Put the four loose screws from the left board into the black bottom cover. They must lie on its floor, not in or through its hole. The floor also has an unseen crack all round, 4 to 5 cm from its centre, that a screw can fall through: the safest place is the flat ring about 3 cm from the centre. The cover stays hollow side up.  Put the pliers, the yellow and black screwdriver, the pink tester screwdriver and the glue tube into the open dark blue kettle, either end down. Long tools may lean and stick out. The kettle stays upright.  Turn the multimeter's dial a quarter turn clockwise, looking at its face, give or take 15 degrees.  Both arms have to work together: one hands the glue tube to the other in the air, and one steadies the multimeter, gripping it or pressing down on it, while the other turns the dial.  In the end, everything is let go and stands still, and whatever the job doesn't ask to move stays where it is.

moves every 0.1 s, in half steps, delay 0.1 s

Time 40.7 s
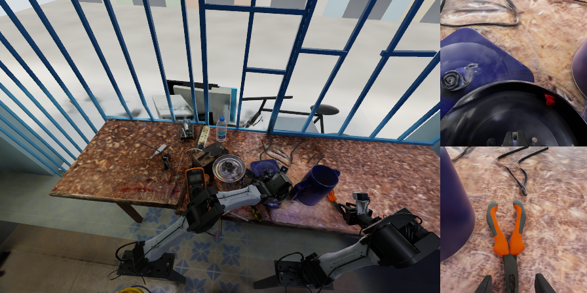C549 R652705337491554584599501510039 L578700362545566560577504437005

L510506506
L510488506504500494495
L510474506504500492495
L508476504504500494495
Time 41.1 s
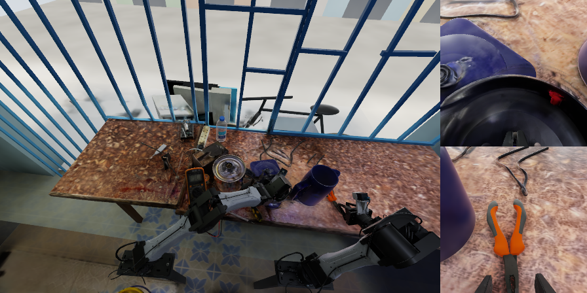C549 R652705337491554584599501510039 L579702363546565561577504437005

L504482502
L500486500
L498490500
L498492500
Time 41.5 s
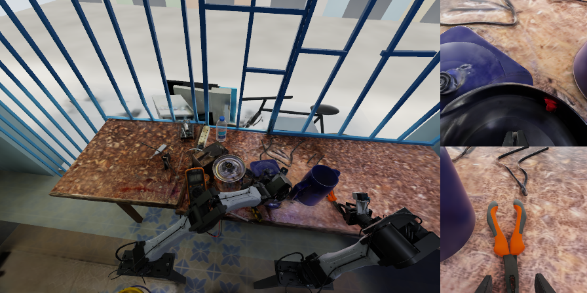C549 R652705337491554584599501510039 L580701363547564561577503437005

L498492498
L498492498
L498492500
L498492500
L498494500
L498494500
L498494500
L498494500
L498494500
L498496500
hold
L498504498
L498506498
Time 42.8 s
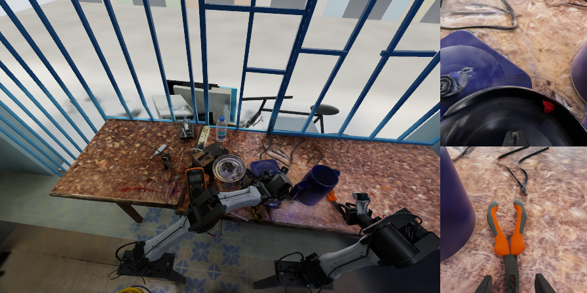C549 R652705337491554584599502510039 L580699363547563561578503437005

L498506498
R500514502500496500500 L498508500
R498528506500490500500 L500510500500500500495
R500542508502486498500 L498516498
R502544510504486494500 L498524496500500502495
R500536508504488496500 L500516500
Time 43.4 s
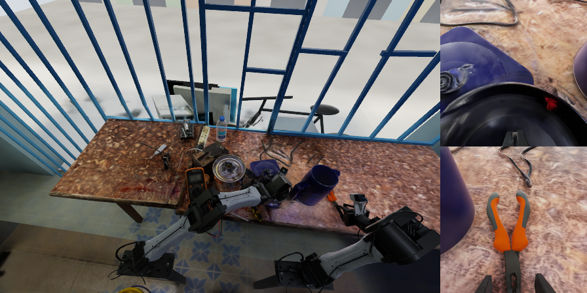C549 R651713337486556582599504514039 L578702362546565561578504437005

R500528506506492496500 L506502502
R502512508506494496474 L506500504502500496514
R504500508508496496474 L506500504502500496509
R504496506506496496486 L506500504502500496506
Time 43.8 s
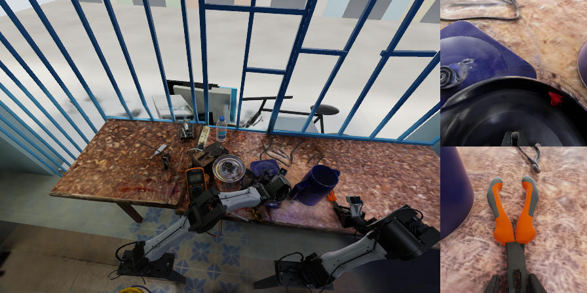C549 R650716338484556582599504516016 L578702363546565561578504437015

R502496506506496496500 L506502502
R502496506506496498500 L504502502
R502496506506498498500 L502504502
R502496504 L502504500
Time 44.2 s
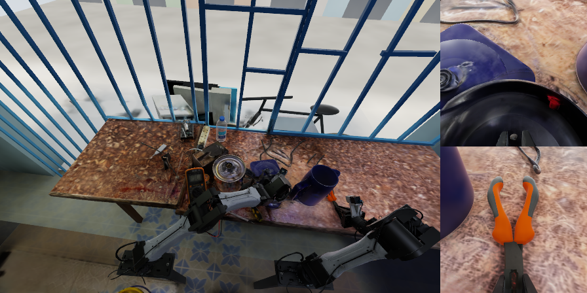C549 R651716338484555582598503517016 L579702363547563562578504437014

R502496504504498498485 L498508498498500502500
R502496502504498498485 L496512496
R500496502502500500486 L492504496496500506500
R496498500500500504487 L490498494494500508500
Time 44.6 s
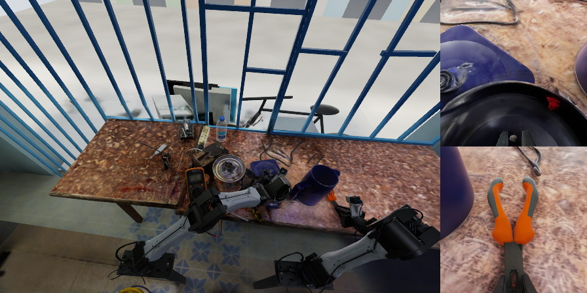C549 R651716338484554582598502518015 L579702363547564561578504437014

R496494498498500506487 L488470493496500508500
R496488496496500508490 L492442492496502508500
R500476494494502508490 L491394488500506504500
R504466494492502506490 L491354484506510500500
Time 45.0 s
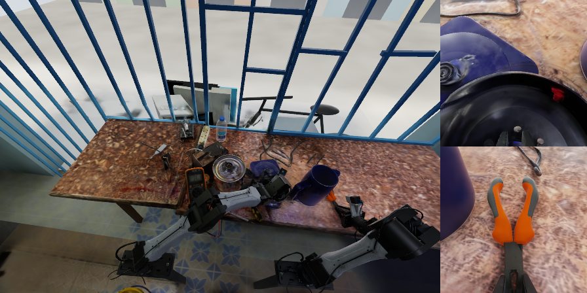C549 R650715338482555582598505518015 L577697362544567560577507436014

R516440493486504497490 L477336481508514502500
R530416495481504485490 L467336480508518502500
R544378502474502463490 L447366491504520508500
R550358508470500451490 L432400501499520512500
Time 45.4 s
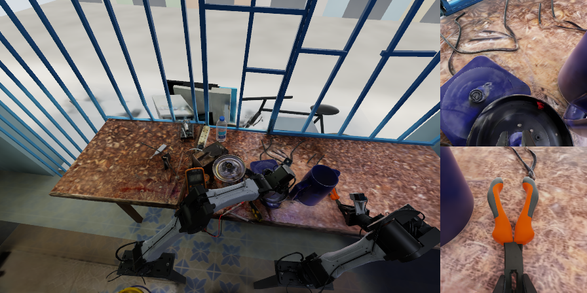C549 R655707338486561578599500517015 L575671360550561562573508432014

R541344510465496438490 L407438529493516516505
R530340507461494430490 L386462554489514517505
R512336503456490424490 L367478570487510517500
R502332500456488418490 L361482575485510513500
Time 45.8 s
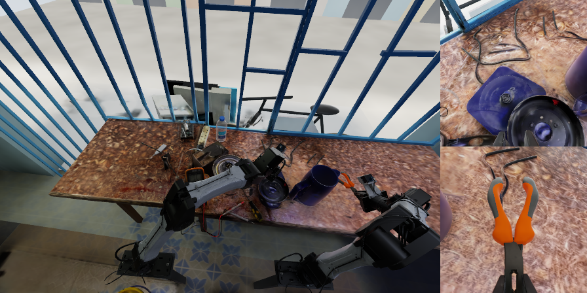C549 R661681345505572569592469526015 L558660369549564560571511430018

R488330495458486416490 L357488573485508511500
R477332489460486414490 L357496567482508509500
R465342478462486420490 L353510559480508507505
R461350470462486424490 L352520553480508507505
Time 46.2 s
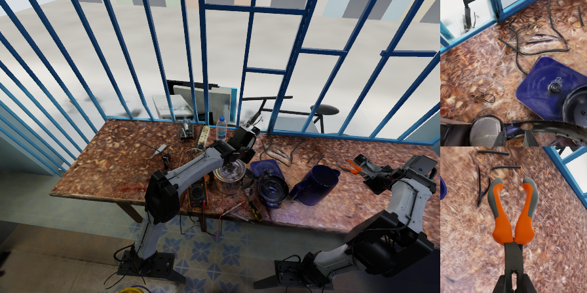C549 R654652350528576559564439547015 L529658388544569558573510432021

R450368454461484430490 L348532543480510507500
R443382447459482432490 L350534537480510505500
R429398437453474434490 L349538525480510505500
R421404436451466434490 L349538519482510503500
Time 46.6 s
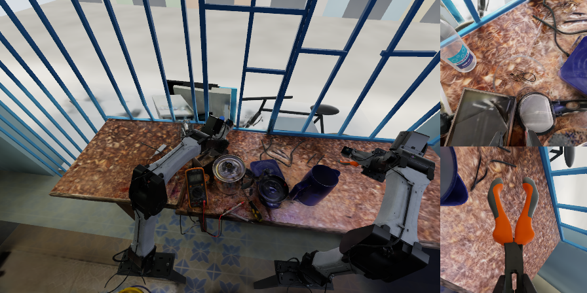C549 R641637350539576552533436569015 L501664399539575553575508434023

R419412438449460434490 L348540507482510501500
R419420438451456434490 L350540501484510499500
R429430449459458440490 L350538495486508495500
R440436459469460445490 L353538491488506491500
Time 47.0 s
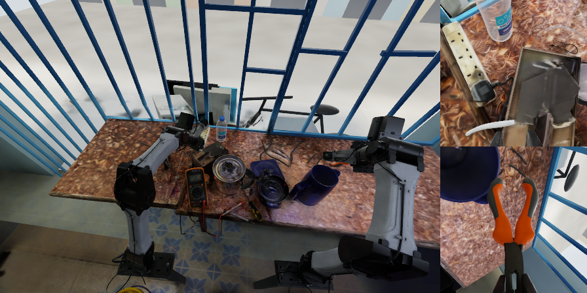C549 R624629348541577548497448585015 L475671403535579550577506436023

R476448463482478459490 L353534489491504486500
R506460466493496470490 L353532491493502484500
R526470467497508478490 L353532493499502482500
R529470471501512482490 L354534497505500482500
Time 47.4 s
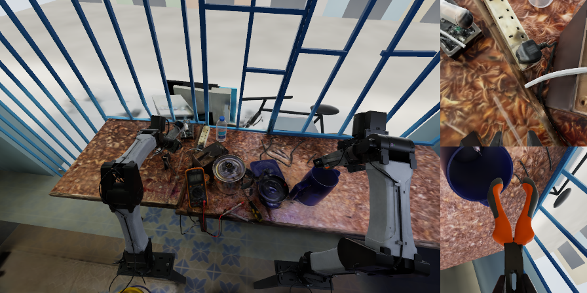C549 R617626347543577548479457588015 L441678404534579550582501442023

R527468477505512484490 L362552497507502482500
R525468479507512486490 L370566500507504484500
R523472481507510488490 L392578503507508486500
R519476483506508490490 L410586504505510488500
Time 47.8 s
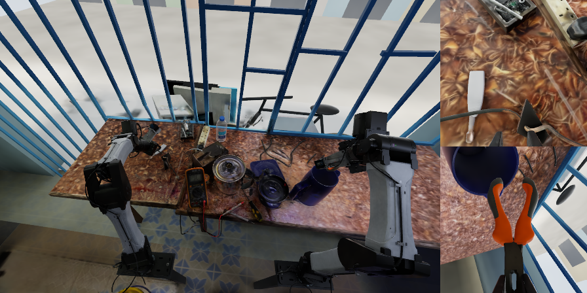C549 R619624345547575547480457588015 L415685404533576556585502447023

R514480489506506492490 L436580503508512490500
R506490498504504496490 L450570506508512492500
L462566504508512492500
R500502504 L466566500504512492500
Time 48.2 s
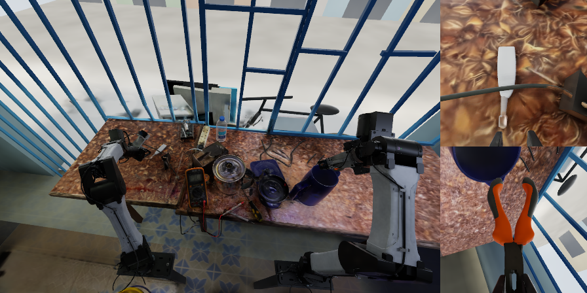C549 R621622343550573547481457588015 L403695405533574558584505446023

R498502506 L484550499502510490500
R498502506 L500534498502508490500
R498502506 L514514503501508488500
R498502504 L516510501501508488500
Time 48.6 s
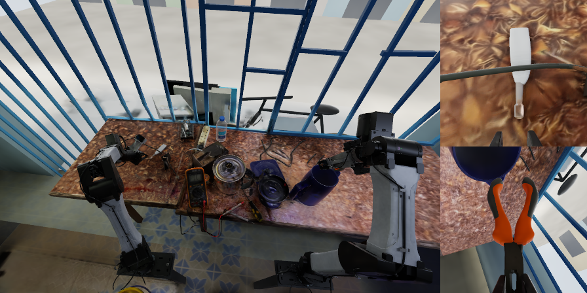C549 R621622343550572547481457588015 L400698404533574559583506445023

R498502504 L518512499499506486500
R498504504 L518514499497506488500
R498504502 L516514499497506488500
R498504502 L510512498498504492500
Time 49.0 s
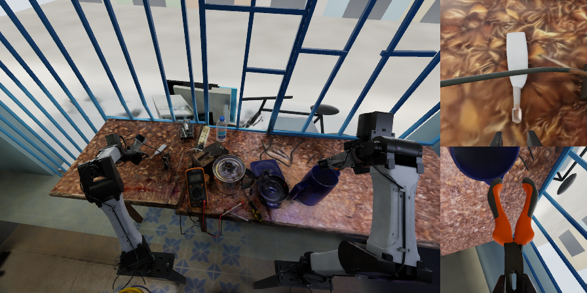C549 R621622344551572547481456588015 L402700405538572558582503443023

R498504502 L506504498
R498504502 L504498498
R498504502
R498504502
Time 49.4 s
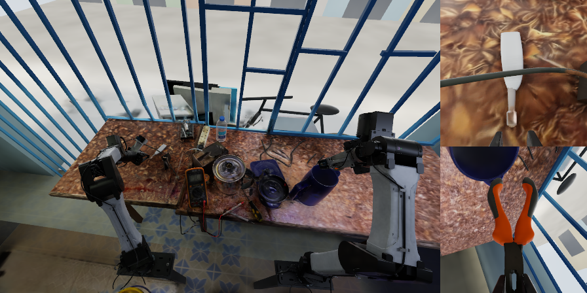C549 R621622344550572547481456588015 L402700404539572557582501442023

hold
hold
hold
hold
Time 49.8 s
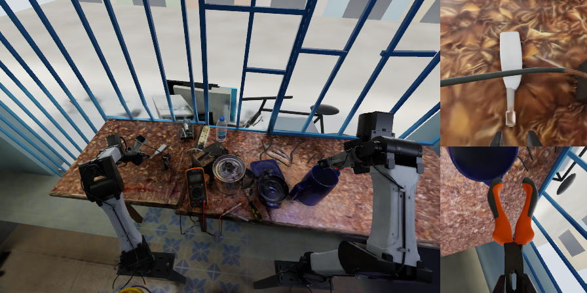C549 R621622344550572548481456588015 L402700404540572557582501442023

R502522502492500500490 L503506514
R502540502486500501490 L505514526502498504500
R502564510480500501490 L510526536
R503576516476500501490 L518540539500498502500
R503582526478500503490 L520542539
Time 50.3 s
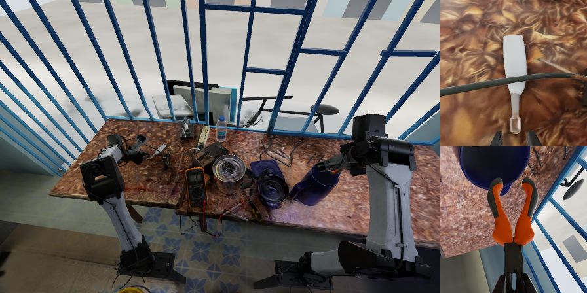C549 R621632345549578539482465592015 L404703408540572557581501441023

R504584534480500503490 L514538537
R502582534482500503490 L507532528500496502500
R498582534484500503490 L503528522
R495578530484500505490 L501520516
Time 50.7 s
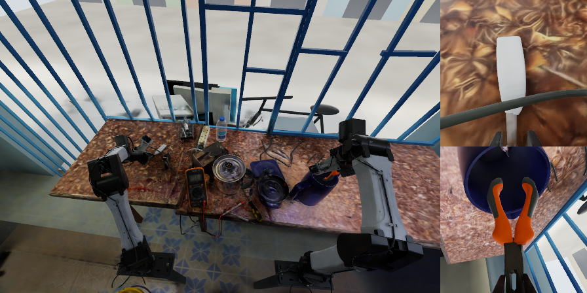C549 R621645349547583531483474595015 L406708411541572556581500441023

R495574526486500505490 L501512512
R495568518486500505490 L498508510
R493566512486498505490 L498508508
R490562508486498505490 L498508508
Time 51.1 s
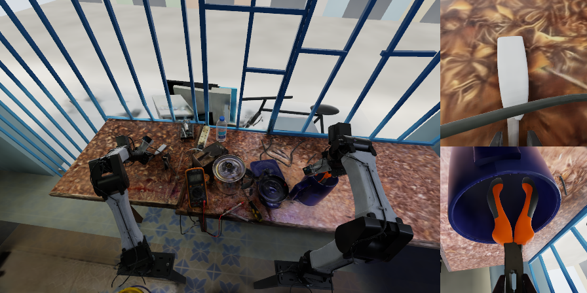C549 R621658353545586525484480597015 L406708412541571557581501441023

R490562506484498505490 L498508508
R490556502486498503490 L500508506
R490554498486498503490 L500506504
R490546494486498503490 L498504500
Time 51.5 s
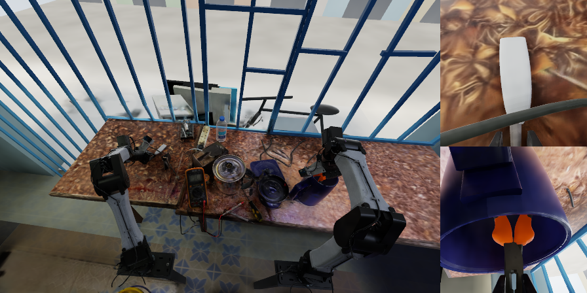C549 R620665355543588521484484598015 L407709413539572558582502442023

R490542494486498503490
R490540490486498503490
R489542486484498503490
R491532484486498503490 L500502496
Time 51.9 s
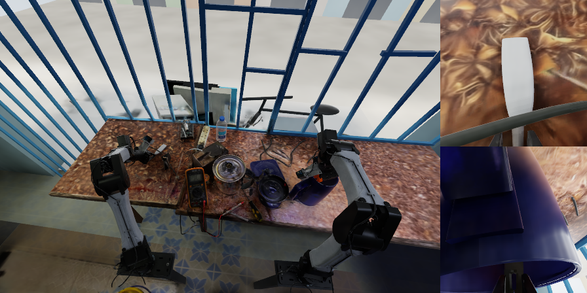C549 R620671356542589518485487598015 L406709413539572558582502443023

R493520486488498503490
R493512486490498502490
R493510484490498500490
R493510484490498500490
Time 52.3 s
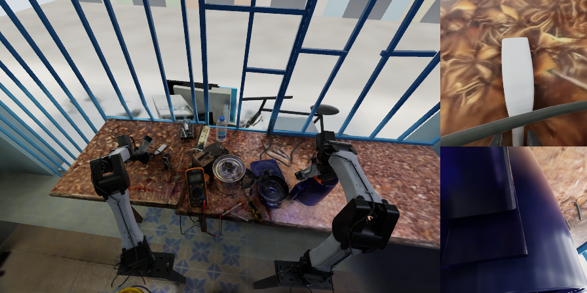C549 R619672356542589518484488598015 L406709413539572558582502443023

R495510484490498500490
R495510484490498500490
R497508484490498500490
R497506486492498500490
R498502490
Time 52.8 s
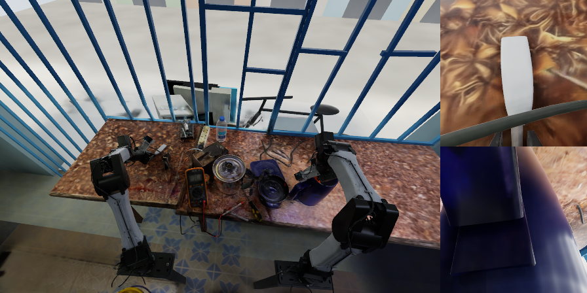C549 R619673354541590515484491598015 L406709413539572558582502443023

R500500494
hold
hold
hold
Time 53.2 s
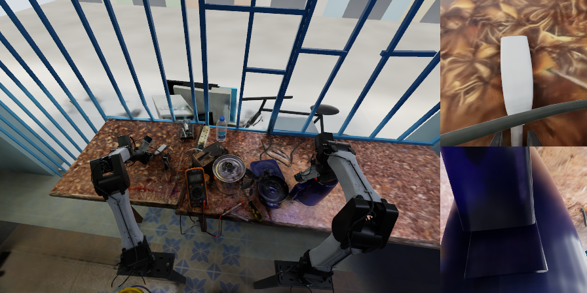C549 R619674354541590514484492598015 L406709413539572558582502443023

hold
R502498502500500500514 L502500500498500500486
R502498502500500500512 L502500500498500500486
R502498502500500500510 L500500500498500500493
hold
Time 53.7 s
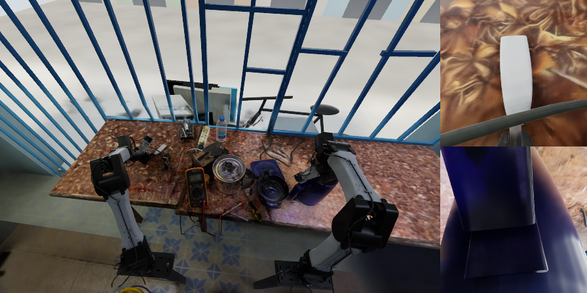C549 R619674354541590514484492598026 L406710413539572557582502443012

hold
hold
L498500500500500500488
L498500502500500500488
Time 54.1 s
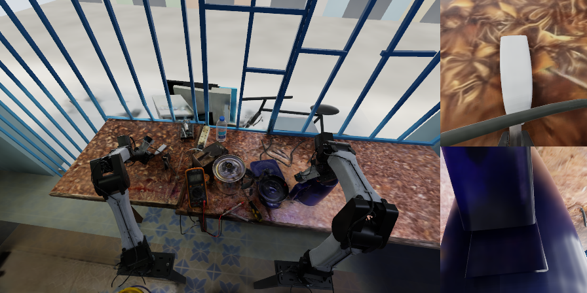C549 R619673354541590514484492598026 L407710412539572557582501443011

L498500502500500500489
L500500502500500500489
L500500502502500500489
R498502498
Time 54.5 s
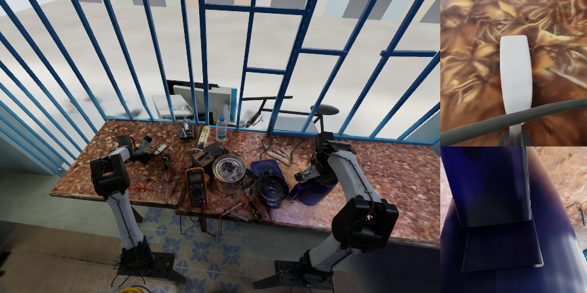C549 R619673354541590514484492598026 L407710412539573557582501443011

R498502496 L500502500500500500490
R500492494 L500494496
R502482492502500498500 L498488494
R502468494506500500500 L491482480500502498490
R500454494510500500500 L486474469
R486442499516498507500 L473472441
R472434499523496515500 L460470416498502496490
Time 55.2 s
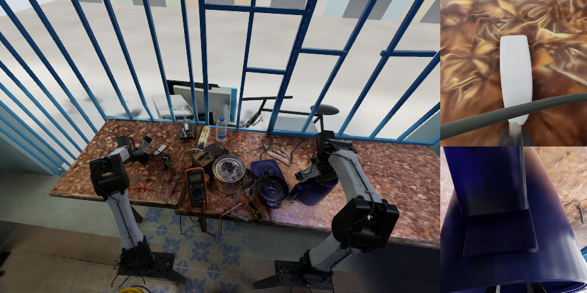C549 R618669355541590517483489598026 L404710408540573556582499442011

R438428503534496532500 L451466398
R408428506540494546500 L447462394500502498490
R372426506545494566500 L457446406
R344426508548494580500 L470432419506506500490
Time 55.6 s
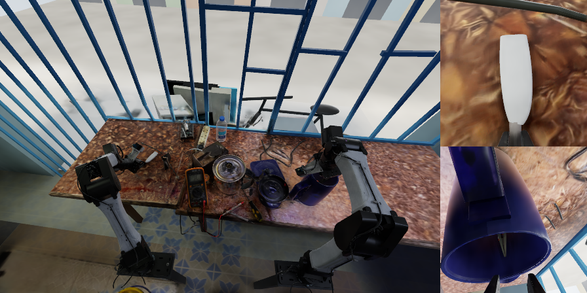C549 R610660356527591531484472595026 L394710394539575554583495445011

R326424500544492592507 L497414440508510498490
R316422497539490598507 L520406449510512496490
R313422489529486603510 L558400453508516492490
R311424485521480605506 L586400450505518488490
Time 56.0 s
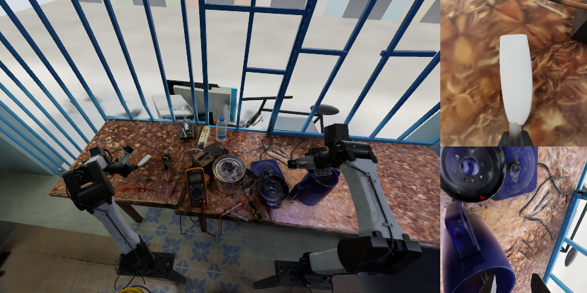C549 R582648355482585550497449586037 L394699384541574553582495443011

R315422477511476606509 L620396454505524486490
R318416469507470606506 L646392461509530488490
R328412462499466602508 L669392470512536489490
R338410456493462598505 L675394476514540491490
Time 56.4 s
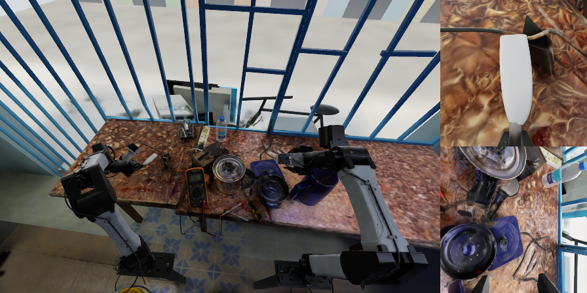C549 R559641352445569547508449585046 L411688380549572548574494433011

R356416453486460587500 L673396476516540491490
R371424448484460579500 L673402472518540491490
R396440453479466563500 L668402462518542491490
R416458458476470551500 L666400458520542491490
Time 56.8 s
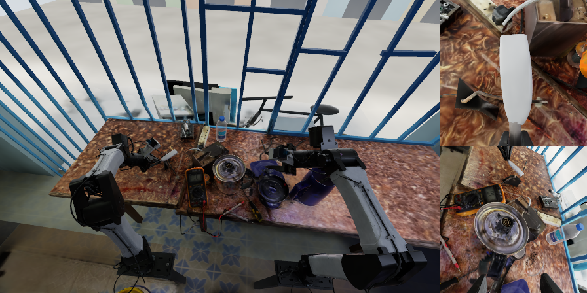C549 R539632346418548531510459591048 L438674377560569541556500417011

R447468473484480535500 L662398450522542491490
R469480483489488525500 L657394444526542491490
R483486489493492516500 L655392438527542489490
R488490491495494512500 L653392435529544489490
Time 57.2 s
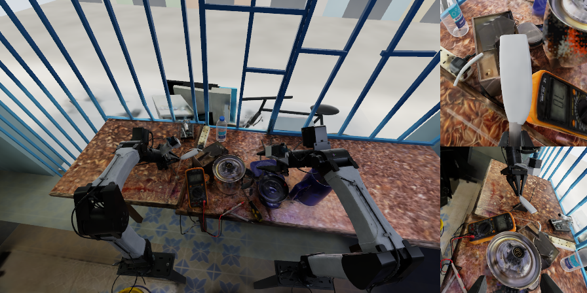C549 R534629344411540523509465593048 L464662369569564532535509407011

R488490491497494512500 L649392433531544486490
R490490492496494510500 L647388433535544484490
R492492492498494508500 L635386435535542482490
R494492494500496506500 L625384436535540482490
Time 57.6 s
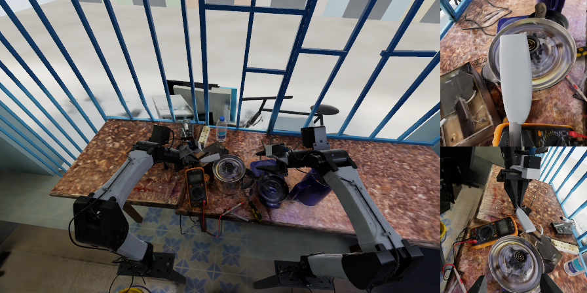C549 R532628343409537521508467594048 L491650356579558519509520403011

R496496496 L601394443533534482490
L585404446529528483490
L566416449525522483490
L558420451521520483490
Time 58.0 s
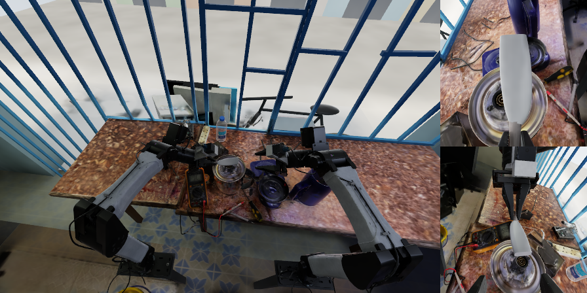C549 R532628343409536520508468594048 L503643348583554513496528404011

L536430466519514485490
L519440479515508487490
L505448488513504487490
L503452488511504487490
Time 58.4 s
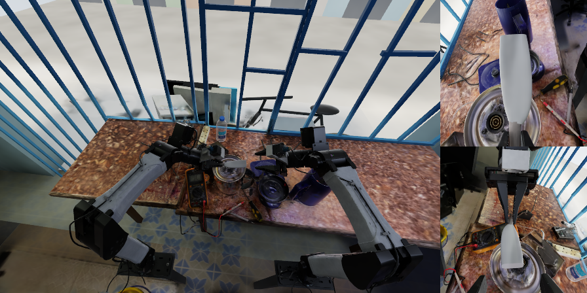C549 R532628343409536520508468594048 L507640346585552510492531405011

L503452488512504489490
L503452488512504489490
L503456488512504489490
L504470492508502492490
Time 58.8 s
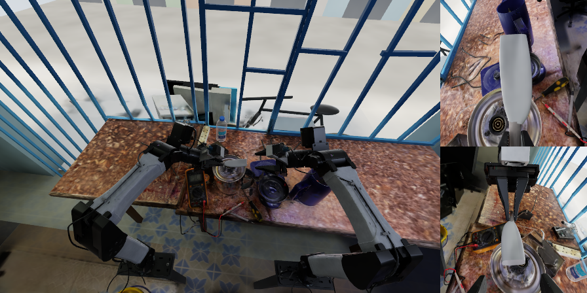C549 R532628343409536520508468594048 L507635344587548512493536407011

L504486496
hold
L502508500
L502510502
